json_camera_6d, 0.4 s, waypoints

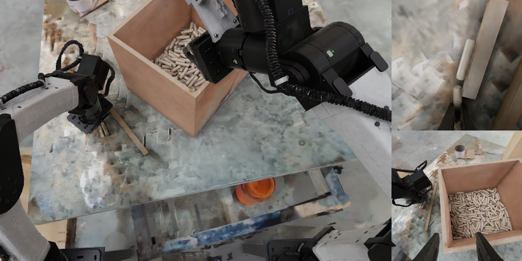R 4 -150 482, -55 -30 78, 73 -63 27, 44. L -289 -28 788, -22 23 95, 59 -74 32, 8. Camera 741, 2 -37 -93
{"right": {"position": [0.004, -0.150, 0.482], "rotation": [-0.410, -0.715, -0.567, 0.726, -0.632, 0.273], "gripper": 0.044}, "left": {"position": [-0.289, -0.028, 0.788], "rotation": [-0.777, -0.629, -0.028, 0.589, -0.742, 0.320], "gripper": 0.008}}

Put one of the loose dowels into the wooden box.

{"right": {"position": [0.166, -0.090, 0.508], "rotation": [-0.207, -0.941, -0.266, 0.948, -0.260, 0.182], "gripper": 0.054}, "left": {"position": [-0.271, -0.087, 0.668], "rotation": [-0.525, -0.842, -0.126, 0.835, -0.538, 0.114], "gripper": 0.000}}
